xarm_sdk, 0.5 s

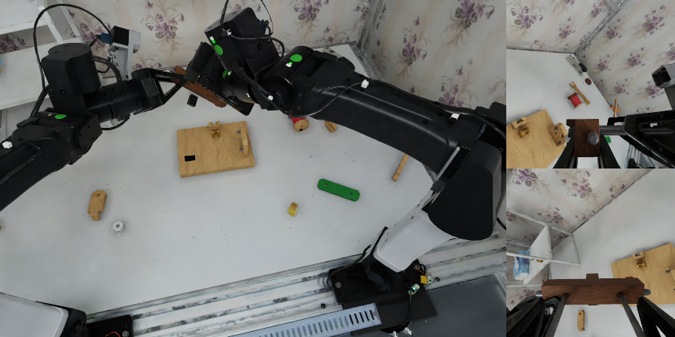R 366 -34 281, 76 34 -56, -17 -72 -67, 91. L 383 33 274, 46 -86 -23, -56 -48 68, 19. Camera -115 -8 712, 52 -12 -84, -21 -98 0
right.set_servo_cartesian([365.9, -33.7, 281.4, -130.0, -29.3, -43.5])
right.set_gripper_position(831)
left.set_servo_cartesian([382.6, 33.1, 274.0, 108.5, -44.2, 15.3])
left.set_gripper_position(173)

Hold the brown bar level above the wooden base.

right.set_servo_cartesian([364.2, -31.9, 274.7, -131.5, -29.2, -41.1])
right.set_gripper_position(837)
left.set_gripper_position(0)
